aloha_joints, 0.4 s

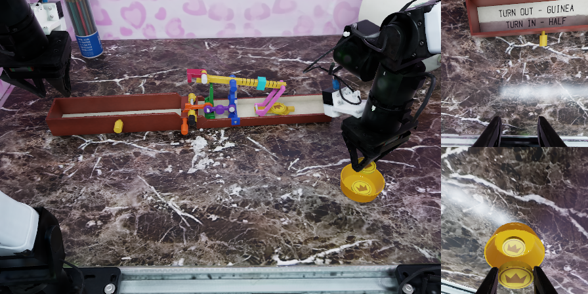R joints 28 82 51 -58 0 -1, 200 -194 70, 0 0 -100, 49 -87 0, 33. L joints 3 75 73 -76 1 3, 249 316 194, 20 0 -98, 0 -100 0, 37. Camera -219 45 540, 70 1 -72, 0 -100 -2
[0.048, 1.308, 1.280, -1.324, 0.011, 0.061, 0.40, 0.497, 1.438, 0.895, -1.018, 0.003, -0.012, 0.36]

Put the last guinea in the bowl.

[0.048, 1.308, 1.280, -1.324, 0.011, 0.061, 0.40, 0.495, 1.493, 0.825, -0.917, -0.002, -0.027, 0.29]
